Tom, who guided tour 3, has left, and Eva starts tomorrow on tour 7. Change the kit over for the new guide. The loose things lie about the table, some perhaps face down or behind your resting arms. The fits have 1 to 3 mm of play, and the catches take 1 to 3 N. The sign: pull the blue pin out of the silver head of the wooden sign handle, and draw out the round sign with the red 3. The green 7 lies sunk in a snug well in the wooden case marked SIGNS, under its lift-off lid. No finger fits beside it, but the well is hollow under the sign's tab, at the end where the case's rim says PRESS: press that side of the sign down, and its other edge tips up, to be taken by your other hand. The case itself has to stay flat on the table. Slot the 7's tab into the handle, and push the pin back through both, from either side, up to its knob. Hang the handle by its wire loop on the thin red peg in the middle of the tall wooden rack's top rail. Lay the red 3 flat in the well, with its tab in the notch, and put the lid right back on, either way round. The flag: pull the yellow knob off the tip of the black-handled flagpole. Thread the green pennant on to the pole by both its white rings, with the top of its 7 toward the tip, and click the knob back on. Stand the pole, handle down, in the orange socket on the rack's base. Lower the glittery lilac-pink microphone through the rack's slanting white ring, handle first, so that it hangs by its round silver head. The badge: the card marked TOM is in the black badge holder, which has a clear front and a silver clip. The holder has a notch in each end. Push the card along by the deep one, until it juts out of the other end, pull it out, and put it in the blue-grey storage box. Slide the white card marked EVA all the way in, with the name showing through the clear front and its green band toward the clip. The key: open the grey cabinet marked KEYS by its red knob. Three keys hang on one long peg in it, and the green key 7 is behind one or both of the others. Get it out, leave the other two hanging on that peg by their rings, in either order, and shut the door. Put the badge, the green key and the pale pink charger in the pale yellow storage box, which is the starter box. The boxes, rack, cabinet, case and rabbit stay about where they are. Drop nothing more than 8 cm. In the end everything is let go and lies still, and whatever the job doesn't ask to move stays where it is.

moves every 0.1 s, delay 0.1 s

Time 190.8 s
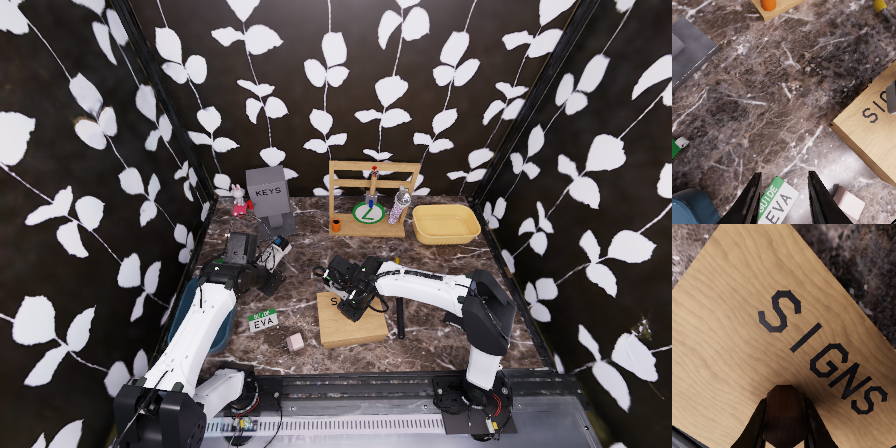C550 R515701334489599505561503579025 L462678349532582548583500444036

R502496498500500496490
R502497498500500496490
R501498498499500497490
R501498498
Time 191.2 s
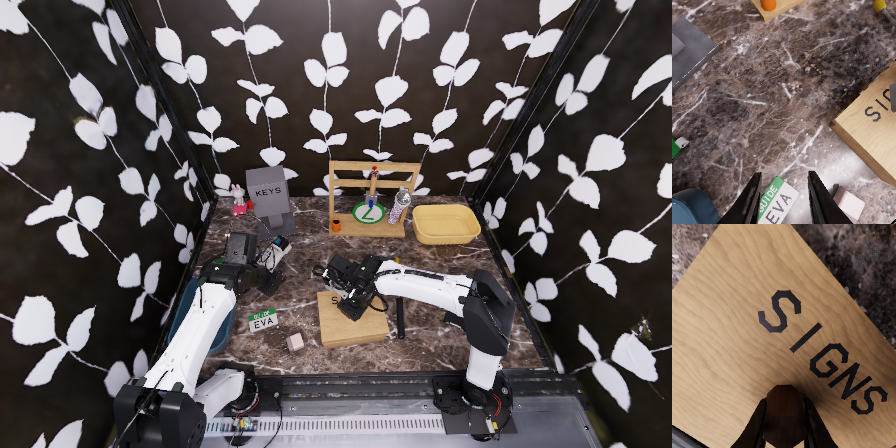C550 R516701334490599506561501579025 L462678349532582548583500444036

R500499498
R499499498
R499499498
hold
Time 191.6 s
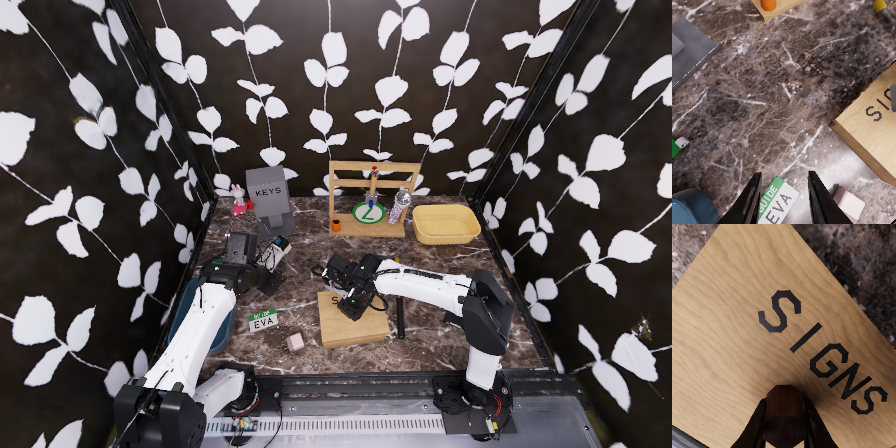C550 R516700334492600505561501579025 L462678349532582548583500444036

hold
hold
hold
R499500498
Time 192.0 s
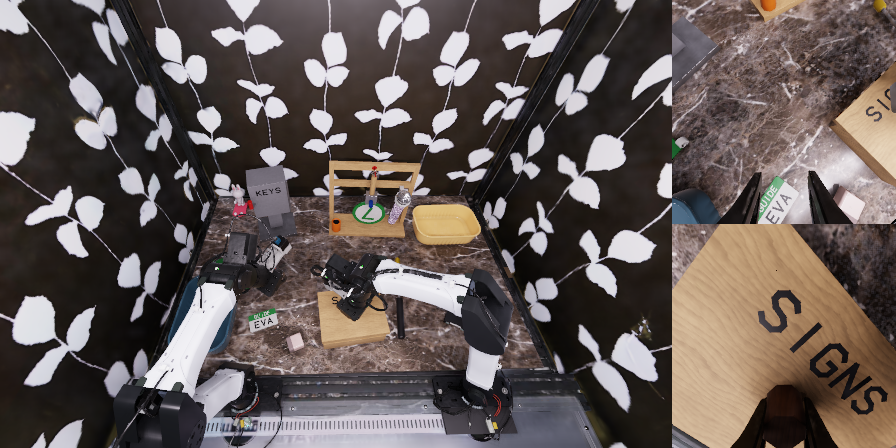C550 R516700333492600505562500579025 L462678349532582548583500444036

R498500497
R498500497
R497500497
R498501497
R499502498
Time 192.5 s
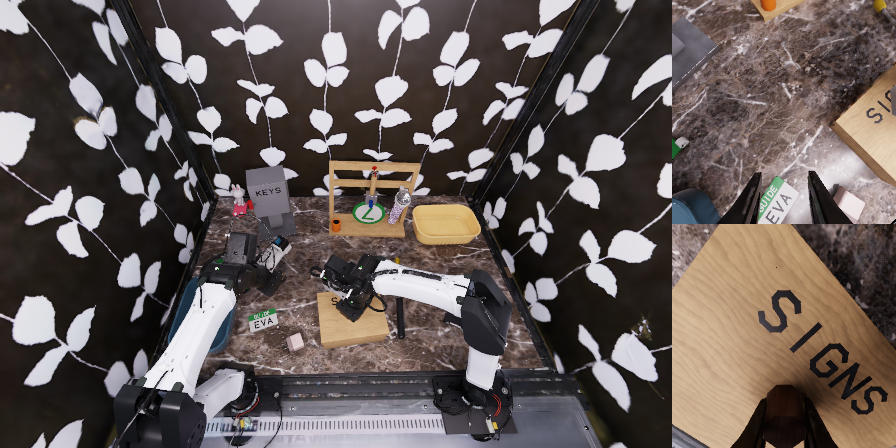C550 R515700332493600505561500579025 L462678349532582548583500444036

R499504499
R500504500
R500506500501500502490
R501507500501500503490
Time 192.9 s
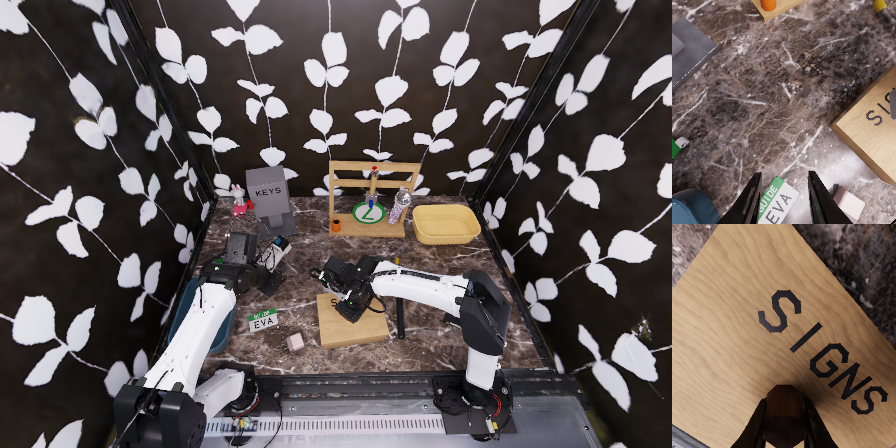C550 R515701332493600505561500579025 L462678349532582548583500444036

R501508500502500504490
R500506501503500505490
R499503501503500506490
R500502501503500507490
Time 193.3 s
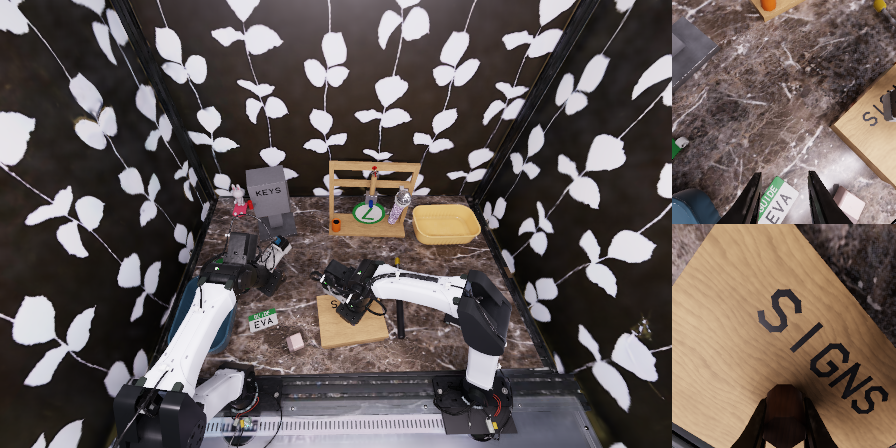C550 R515704332492599506561500580025 L462678349532582548583500444036

R501500500503500505490
R501499500502500504490
R501498500501500503490
R501498500
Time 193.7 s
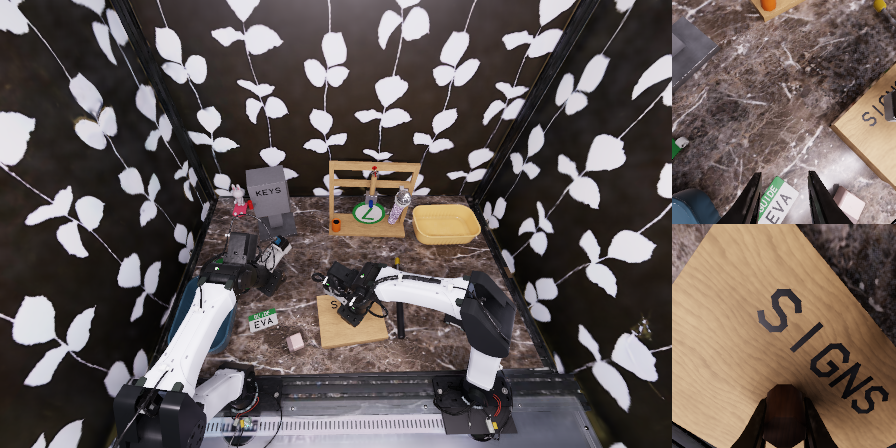C550 R515705332490599507561500580025 L462678349532582548583500444036

R501497500
R501497500
R501498500
R501497501
R500498501
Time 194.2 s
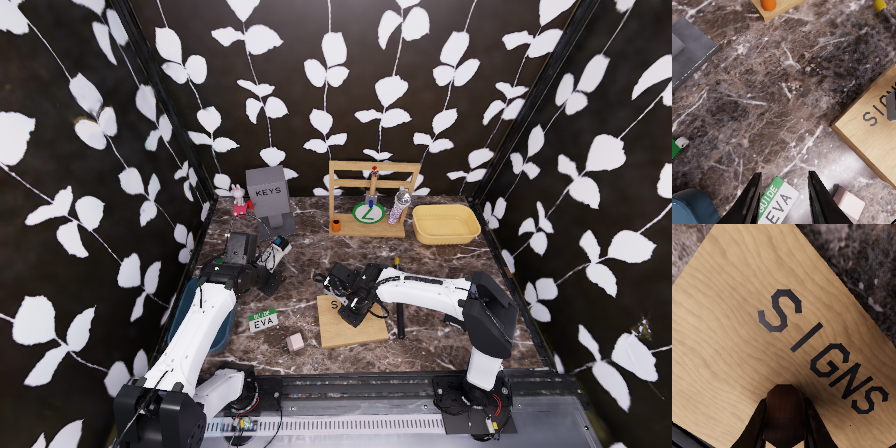C550 R516705332488599508560501580025 L462678349532582548583500444036

hold
hold
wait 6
R500499500500500500523
R500499500500500500523
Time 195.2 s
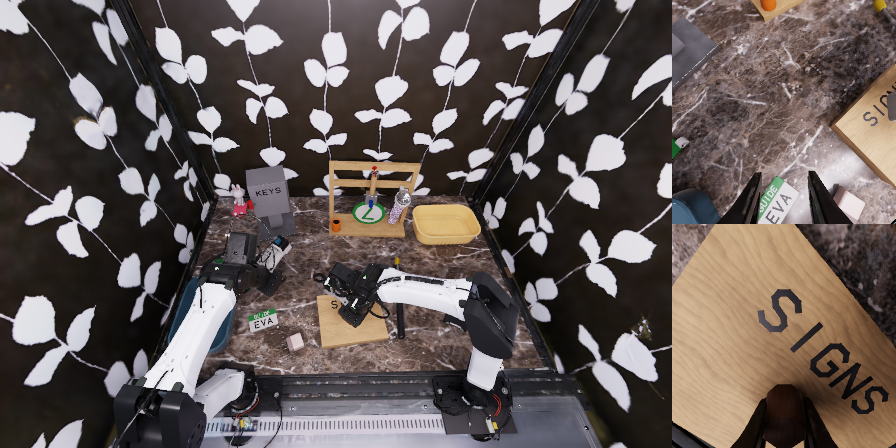C550 R516705332488599508560501580030 L462678349532582548583500444036

R500499500500500500517
hold
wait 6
R500489500 L490477536519487496493
R501477500 L480454572538474493493
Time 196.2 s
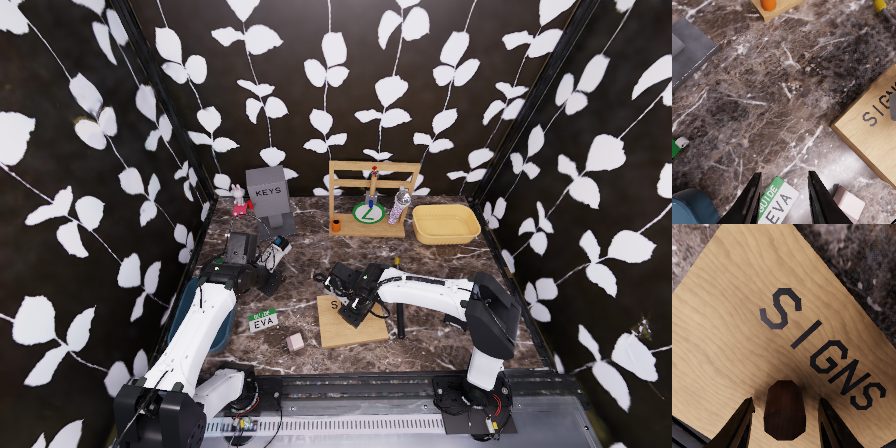C550 R516704331488599508560501580046 L462678350532581550584500445033

R502466502 L463437590550460490500
R502459503 L450425593555450488500
R521462509505503505500 L442429579552447488500
R539468515508505507500 L439437567548446488500
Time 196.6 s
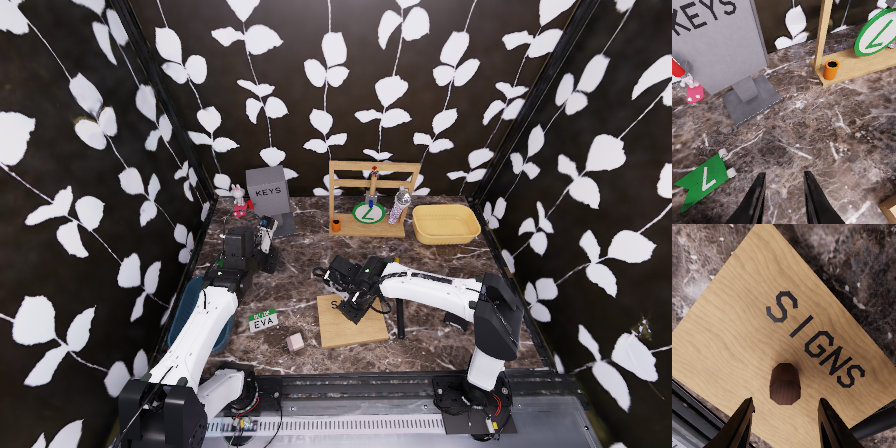C550 R516694332486599509561501579046 L451666374508550586598511485029

R561475520510507508500 L442448555544450488500
R568480524512507509500 L447452548543453488500
R567483527515504510500 L459467547536461491500
R564484529517500510500 L469481547529467493500
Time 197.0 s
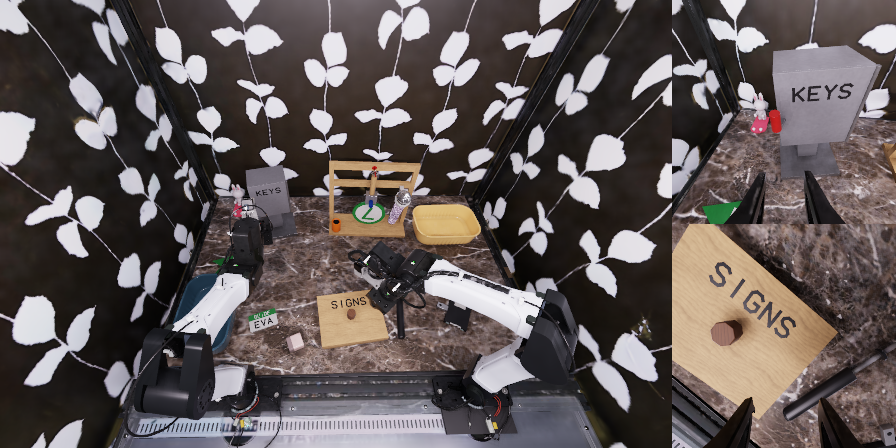C550 R540686339480596520570500571046 L436662392469523592595504531029

R558481530518496512500 L486492534515483496500
R554480529519493513500 L500497519504496499500
R552479528517497516500 L504490505
R552480526515501518500 L504488504503502499500
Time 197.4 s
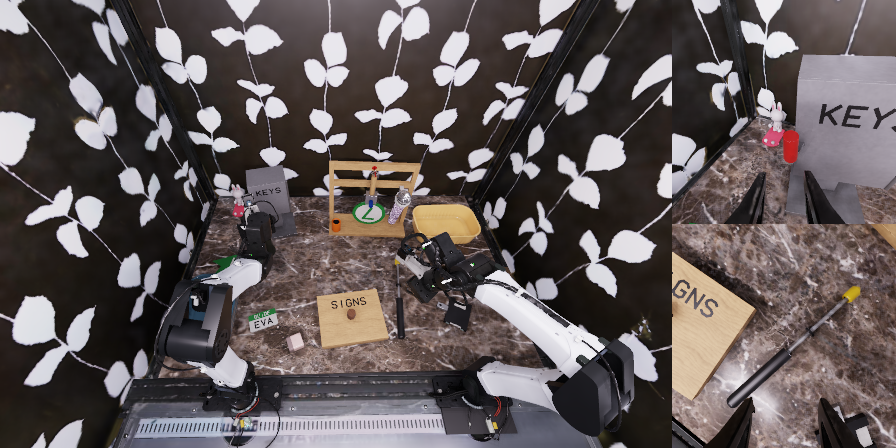C550 R564681348470588537575498566046 L433666400458519589590502543029

R534487519510503512500 L503488503503501499500
R516495512505504506500 L503488503503501499500
R497499505502499503500 L503488503503501499500
R496500504 L503488502503501499500
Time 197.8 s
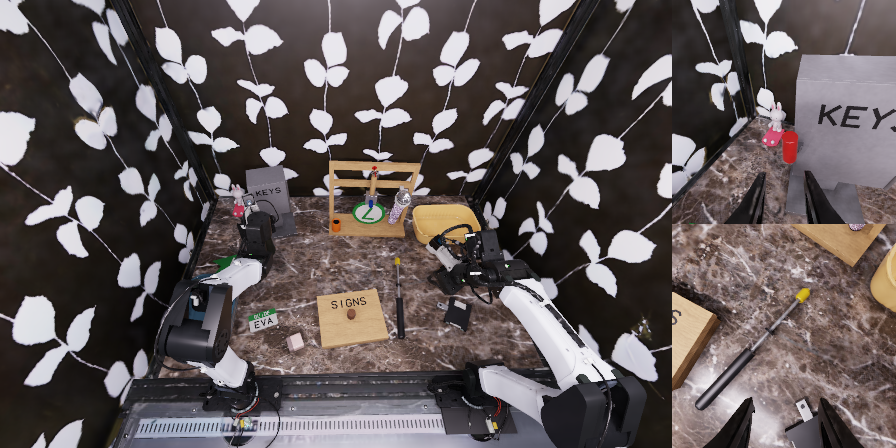C550 R575678352467583544580500559046 L434666400458519589591502542029

R496500505 L502489502503501499500
R496500505 L502493501
R496500505 L501494500
R496500504 L501495499
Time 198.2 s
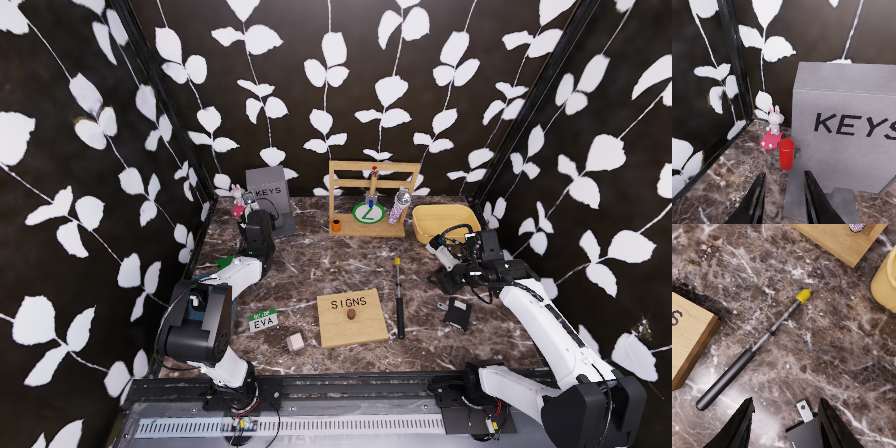C550 R574678352466583545580501560046 L434664401459518589591501542029

R497501503 L500496499
R498502502 L500497499
R499502501
hold
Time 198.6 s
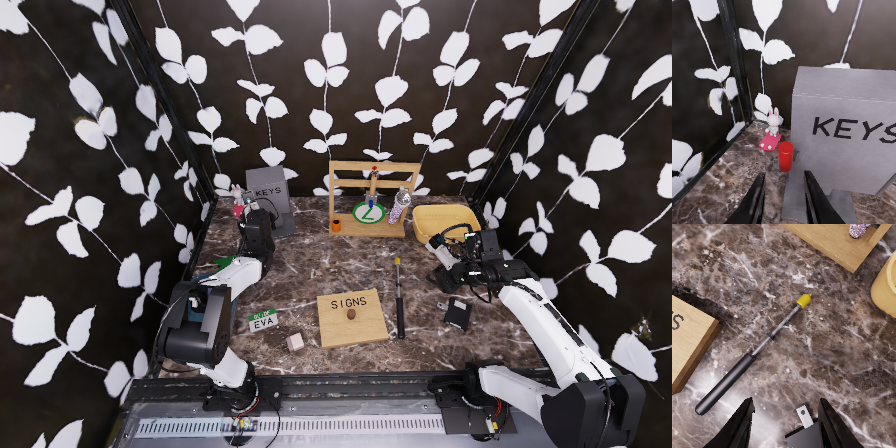C550 R574678353465582545580501560046 L434663401459517590591500542029

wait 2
L499501502
L499501504500498500500
L498501506
L498502508
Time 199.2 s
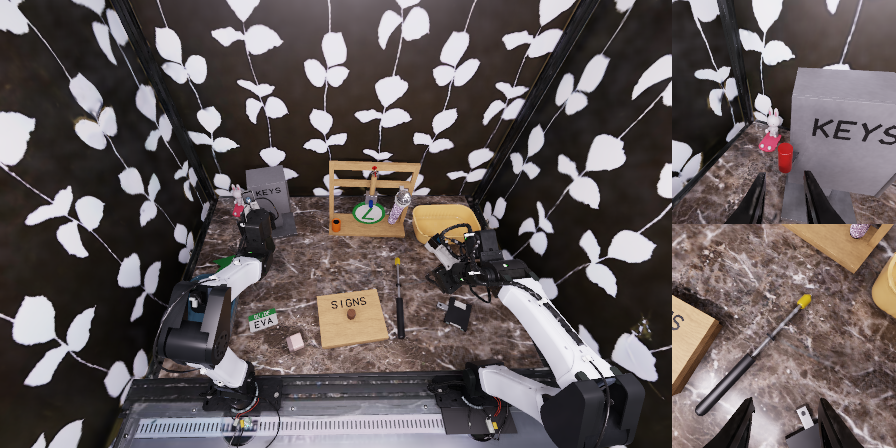C550 R573678353465582545580501560046 L434662401459516590591499541029

L496508510
L495513511497498501500
L493515513497498501500
L493514513497498501500
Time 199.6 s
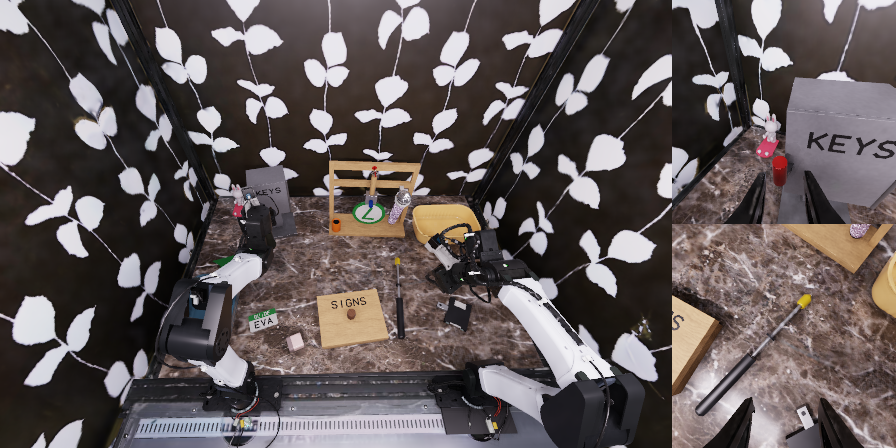C550 R573678353465582545580501560046 L435661404459516590591499541029

L492512514
L490511514
L490511511
L493511507
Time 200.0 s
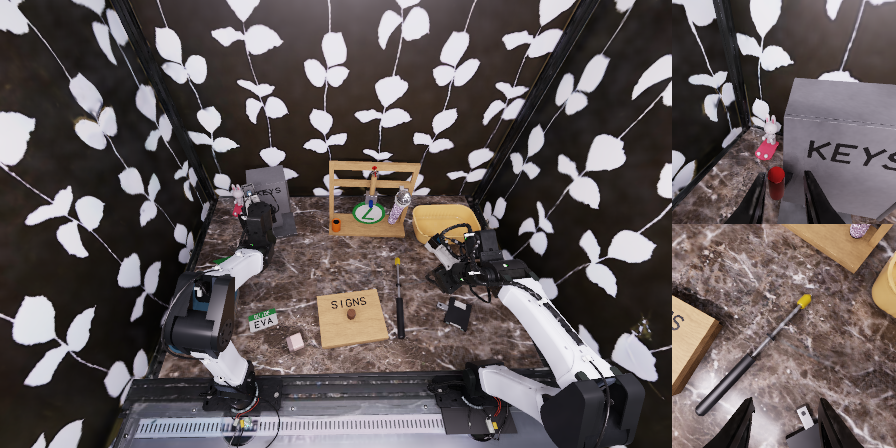C550 R573678353465582545580501560046 L433662407458516589590499543029

L495511504
L496511504
L496511504
L495511504
L496509503
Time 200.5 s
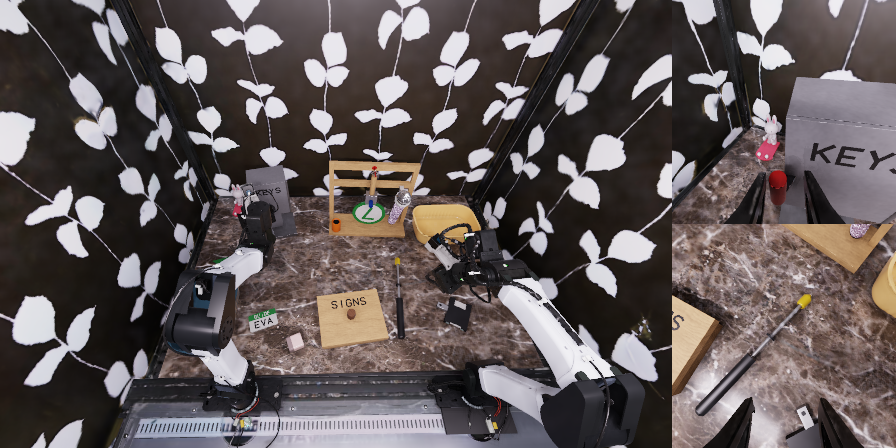C550 R573678353465582545580501560046 L433663408458517589590499543029

L497504502
hold
hold
hold
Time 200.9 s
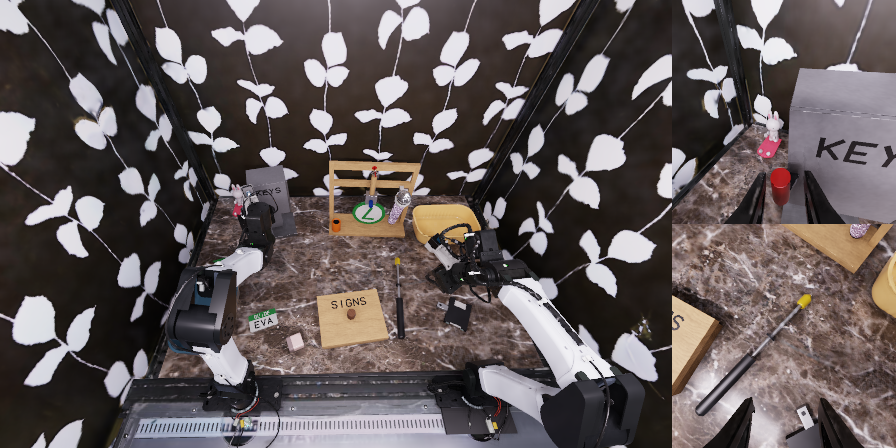C550 R573678353465582545580501560046 L432664408457518589590500543029

hold
L500501500500500500479
L500501500500500500479
L500501500500500500489
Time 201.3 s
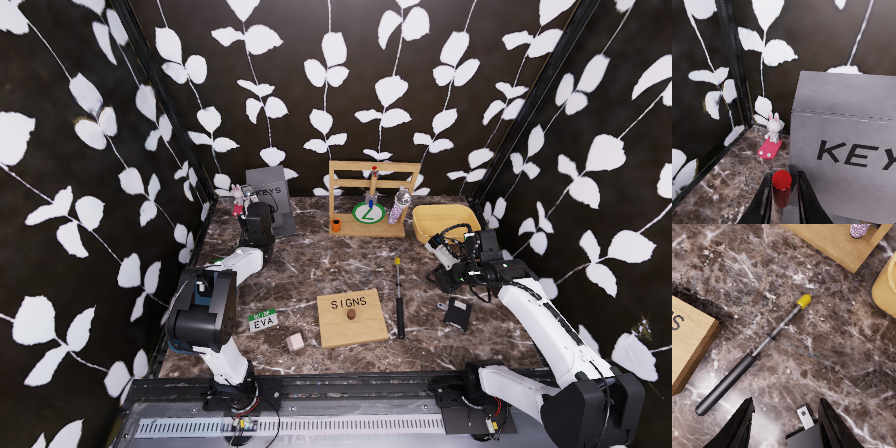C550 R573678353465582545580501560046 L431664408456517588590500544015

L503501500500501500494
L503501500500501500494
L502501500500501500494
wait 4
L504502493
L507502486499500499490
L511503476498498499490
L516504466496496498490
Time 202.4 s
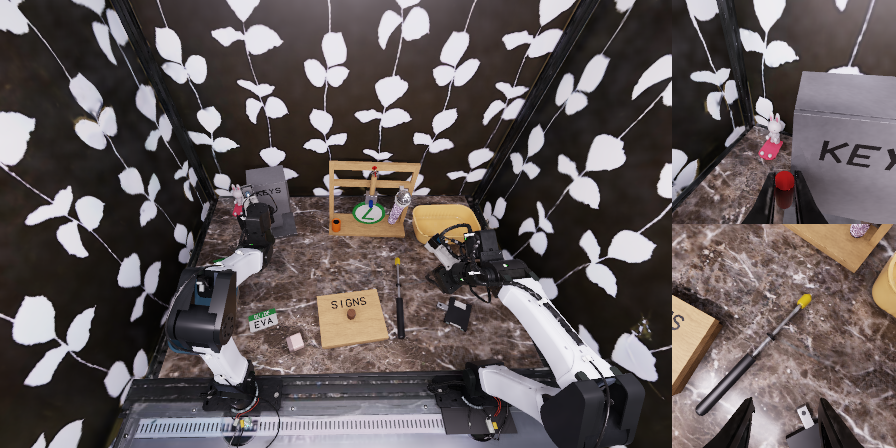C550 R573678353465582545580501560046 L432664406457516589590500544015

L521505458495492499490
L523506455493489499490
L526508457492486500490
L526510458491485500490
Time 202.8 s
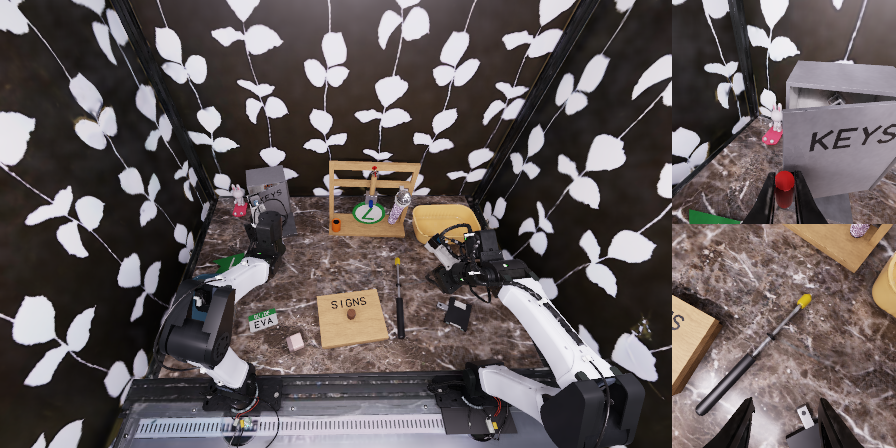C550 R573678353465582545580501560046 L441664396451519585587500550015

L529513464490487500490
L531516469489488500490
L531516477489489500490
L532516483490489500490
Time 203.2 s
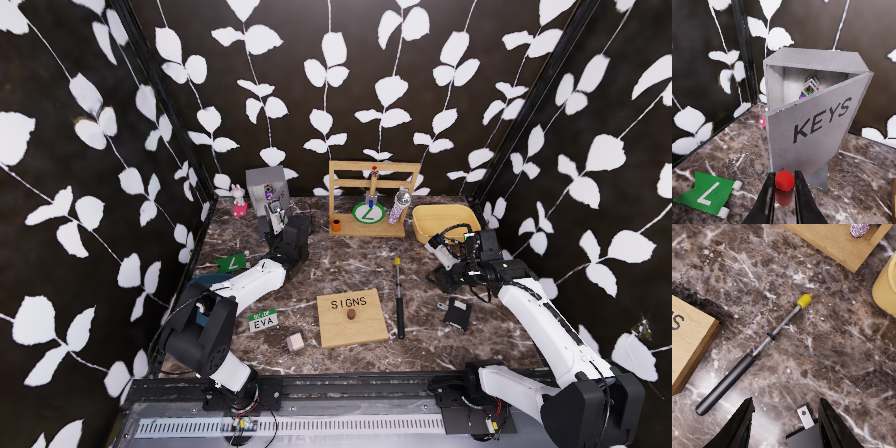C550 R573678353465582545580501560046 L457664390448524582584500554015

L531516490490490501490
L532515495490491501490
L535512505492494501490
L536508513493495500490
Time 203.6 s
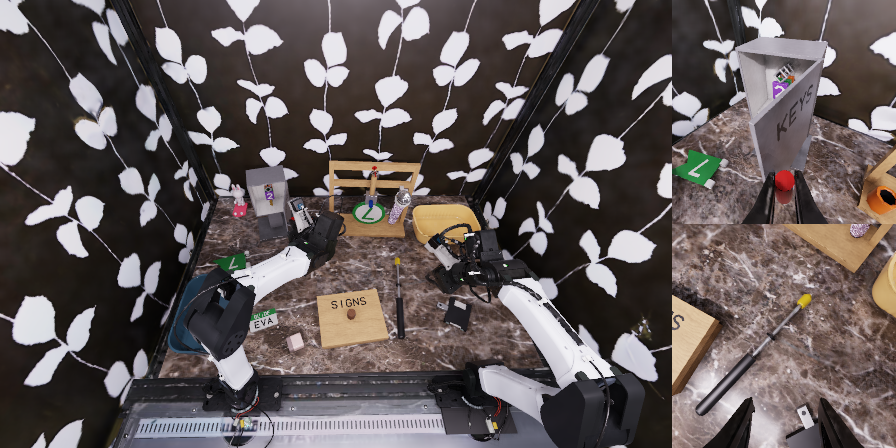C550 R573678353465582545580501560046 L473664392445529579582499557015

L523506511496497500490
L510503507498498500490
L497503498
L495503497
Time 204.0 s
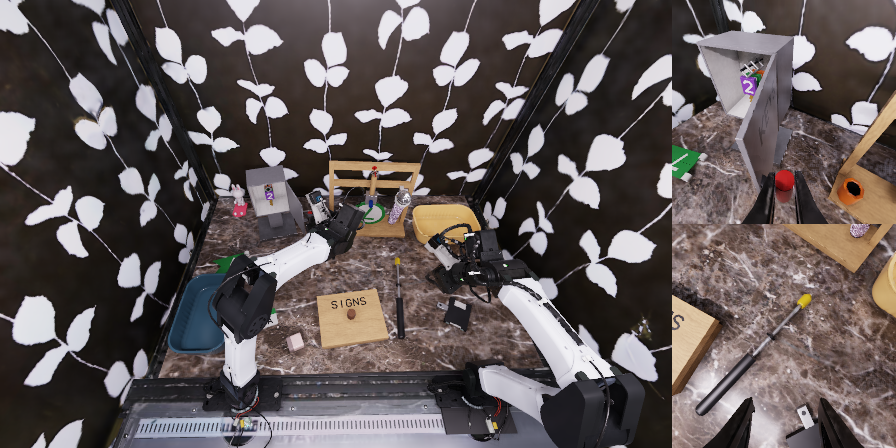C550 R573678353465582545580501560046 L481664397446530578582499557015

L495503497
L495503497
L495503497
L496503497
L496503497
L496503497
L497503498
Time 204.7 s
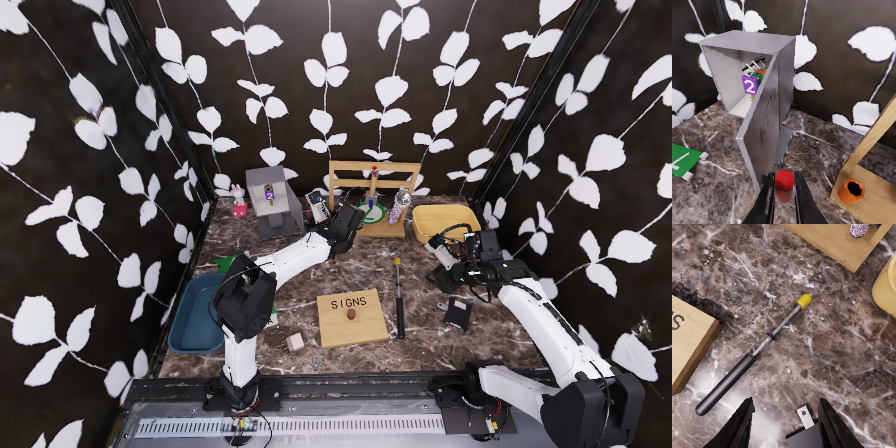C550 R573678353465582545580501560046 L480664396445531578581499558015

L498502498
L498503499
L499502499
L499502499
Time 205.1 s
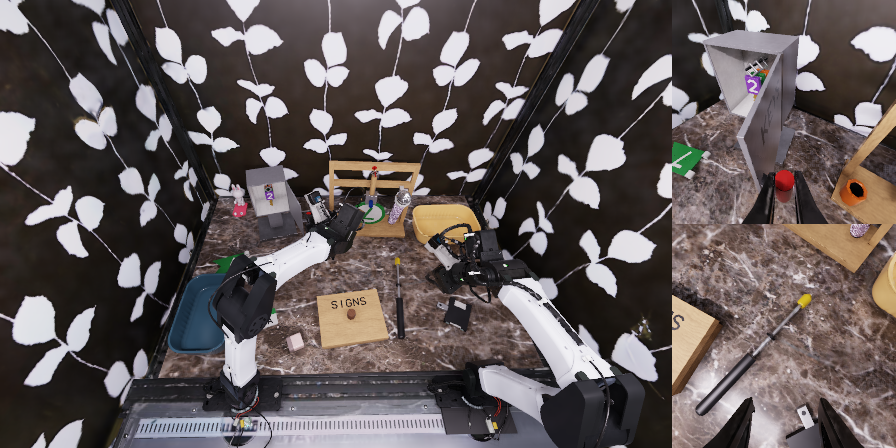C550 R573678353465582545580501560046 L480664396444531577581499559015

L499502499
L499502500
L499502500
L499502500
L499502500
L500502500
L500502500
L499502500
L499502500
L500502500
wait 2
L499502499500501501514
L499502499500501501513
L499501500500500500511
L502491502503500499500
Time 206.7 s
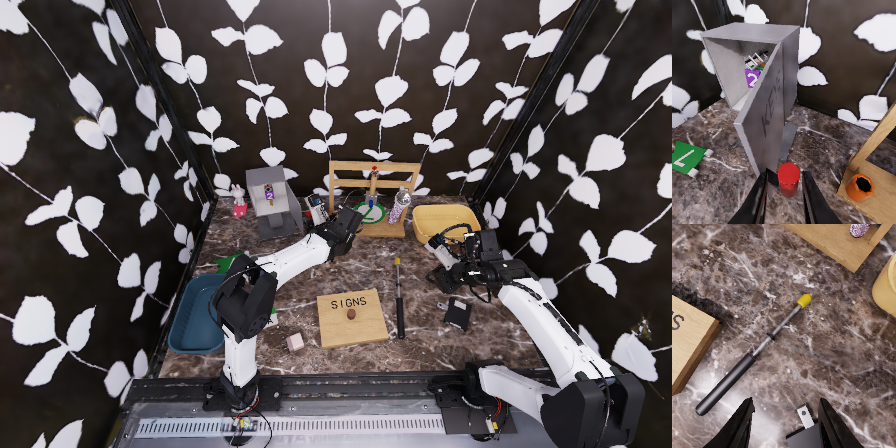C550 R573678353465582545580501560046 L479668395444533576581503558027

L502487502504499498500
L502487502504499498500
L502488501504499498500
L501491500503499499500
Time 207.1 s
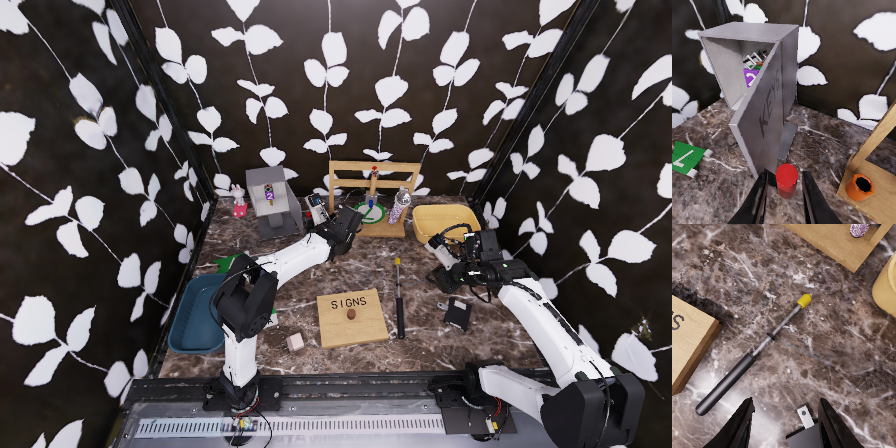C550 R573678353465582545580501560046 L480667396445532577581501558027

L500494499
L499495499
L499495499
L499496500
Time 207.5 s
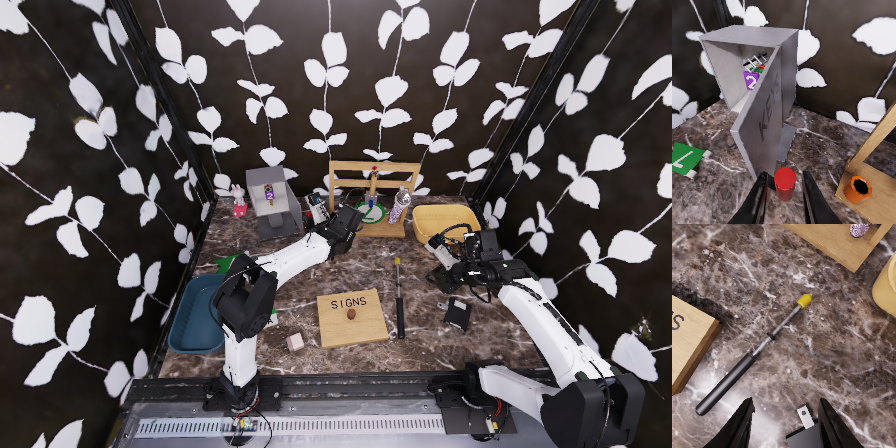C550 R573678353465582545580501560046 L479666396444531577581501558027

L499496500
L500497500
hold
hold
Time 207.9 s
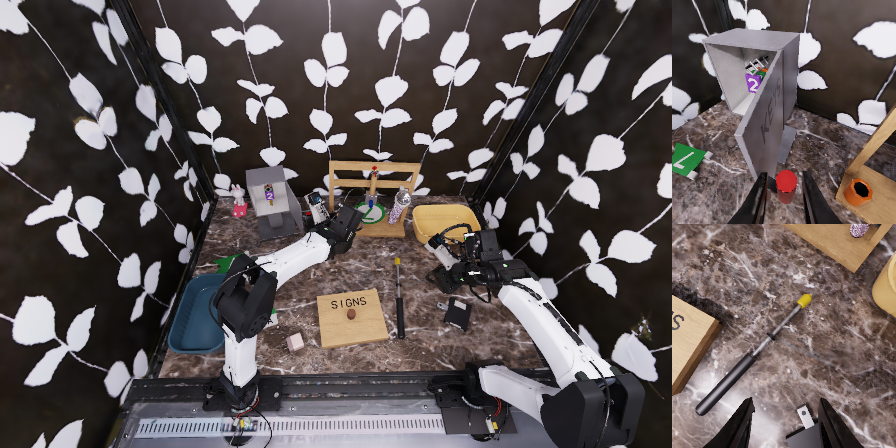C550 R573678353465582545580501560046 L479666396444531577581501559027

hold
L502500479496499503500
L505501458491498506500
L514493452495499503500
L520484453500500498500
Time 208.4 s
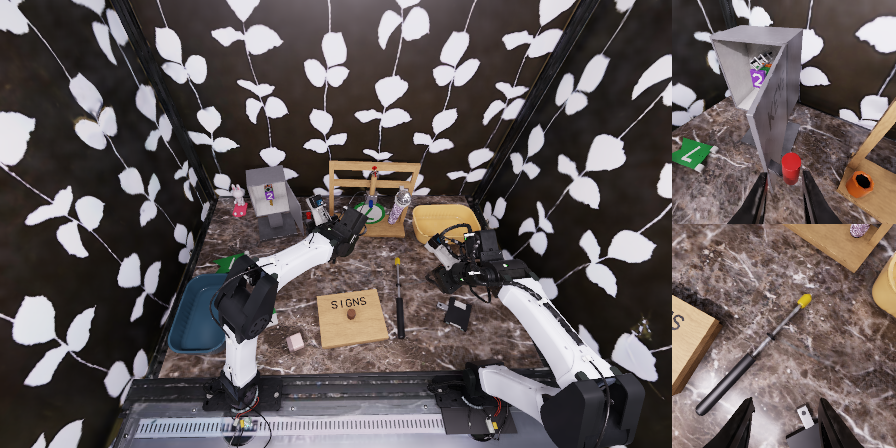C550 R573678353465582545580501560046 L483665389443533576581503559027

L502482459504504494500
L484481464505509492500
L453498457500510495500
L437512455496511497500
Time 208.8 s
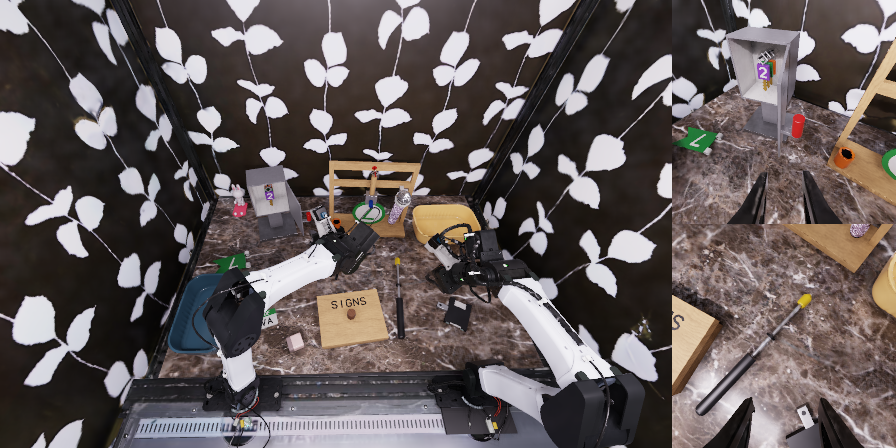C550 R573678353465582545580501560046 L481660375451532581584495553027

L457492484509526502500
L485463514525542505500
L496453536534540509500
L492452543540534512500
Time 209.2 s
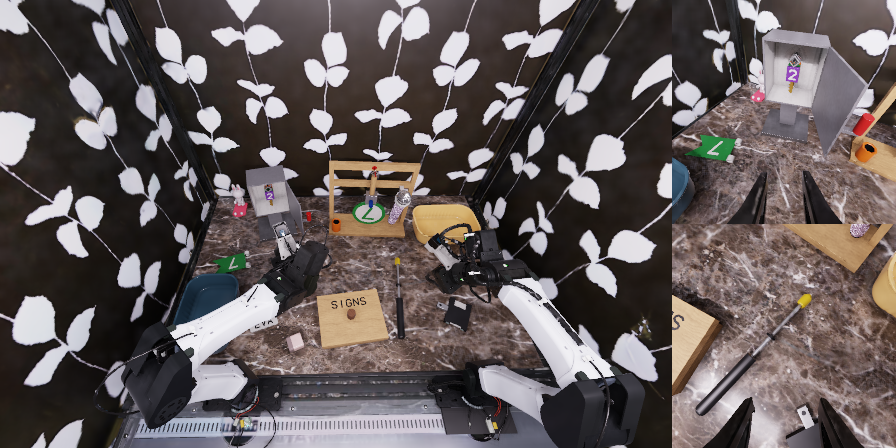C550 R573678353465582545580501560046 L465659370466526590592490537027

L483468544538522514500
L477478543535513514500
L484484545532508512500
L490488544528506511500
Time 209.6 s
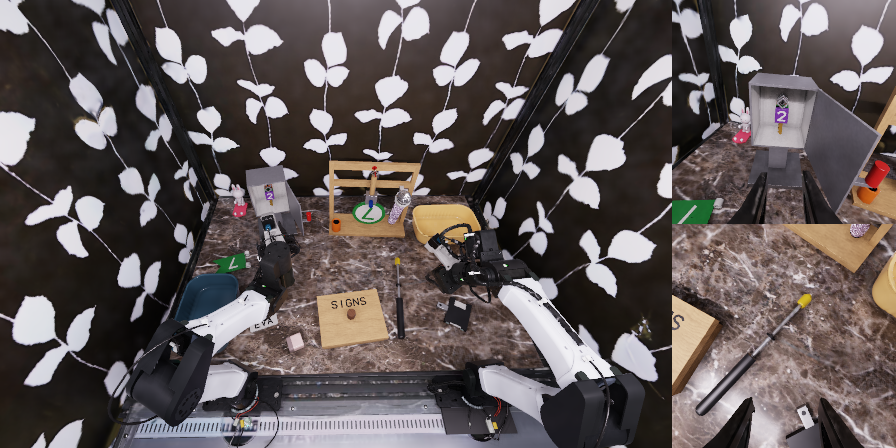C550 R573678353465582545580501560046 L454660385472501596596493528027

L498487541526507510523
L500482540525506509523
L497486545522505508512
L495498547517503508500
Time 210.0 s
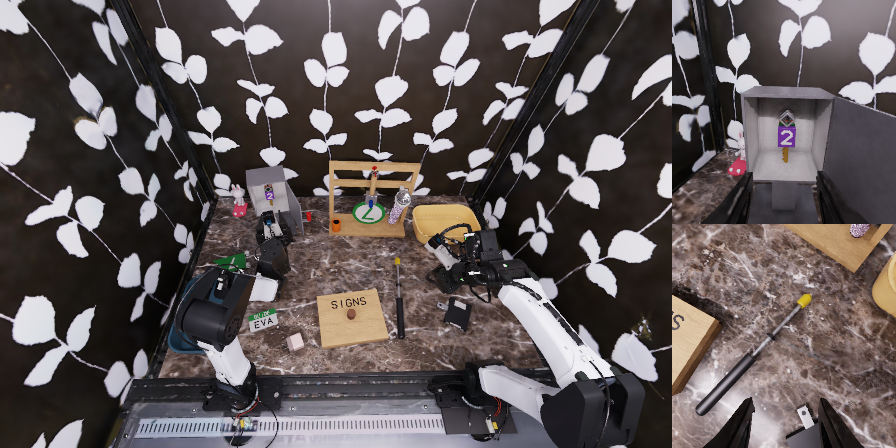C550 R573678353465582545580501560046 L450663401472483595596497528049

L497509533507503506500
L501516517499503504500
L506509504498504503500
L507505502499504503500
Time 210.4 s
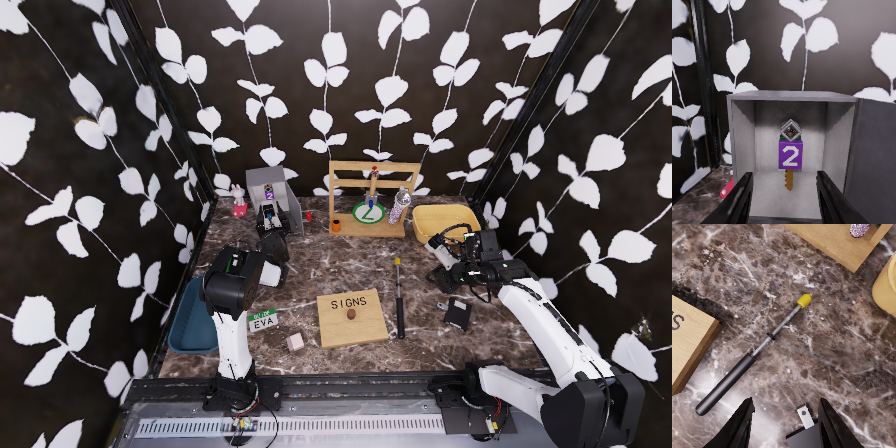C550 R573678353465582545580501560046 L446666409471479593595498530049

L507505502499504503500
L507505502499504503500
L507505502499504503500
L507505502499504503500
L507504501499504503500
L505504501499503502500
L503503500
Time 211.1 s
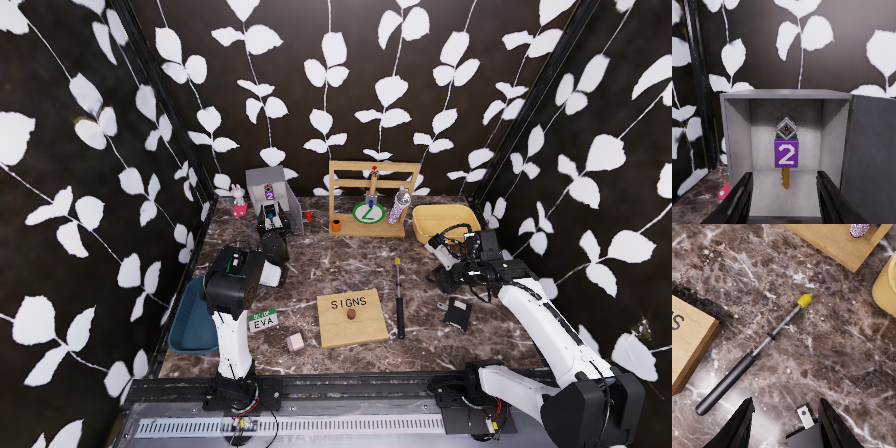C550 R573678353465582545580501560046 L448667410474479594596500527049

L501502500
hold
hold
hold
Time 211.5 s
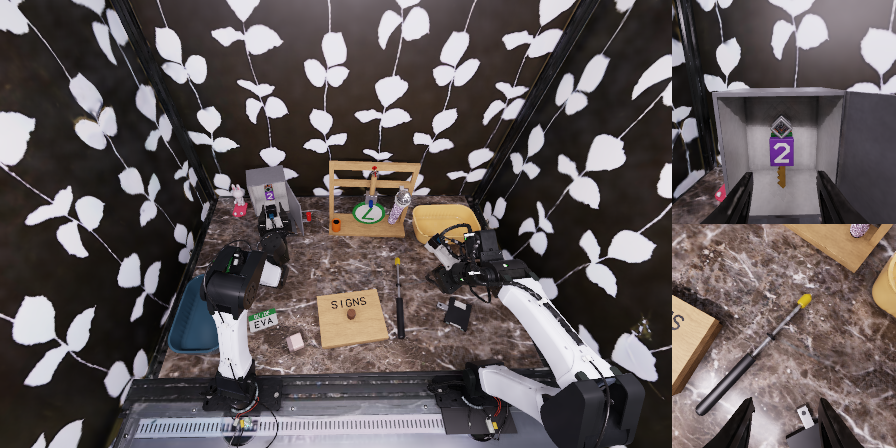C550 R573678353465582545580501560046 L448667410475479595597501526049

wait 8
L495505512
L491508524
L490506531
L493501532
L498496527
